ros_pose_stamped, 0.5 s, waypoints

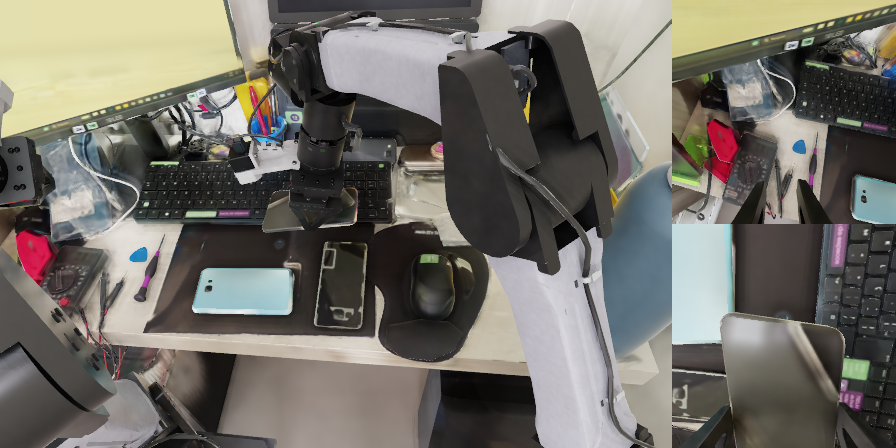R 337 98 94, -1 22 -98, 99 11 1, 72. L 250 410 206, 61 15 -78, 26 -97 2, 24. Camera -85 -4 561, 63 10 -77, 10 -99 -5
right_pose: {position: {x: 0.3375, y: 0.0978, z: 0.0941}, orientation: {x: -0.662, y: -0.741, z: -0.078, w: 0.078}}
right_gripper: {position: 0.0724}
left_pose: {position: {x: 0.2504, y: 0.4096, z: 0.2060}, orientation: {x: -0.934, y: -0.125, z: -0.333, w: 0.036}}
left_gripper: {position: 0.0243}

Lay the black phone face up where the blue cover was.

right_pose: {position: {x: 0.3216, y: 0.1963, z: 0.0682}, orientation: {x: -0.680, y: -0.725, z: -0.074, w: 0.080}}
right_gripper: {position: 0.0310}
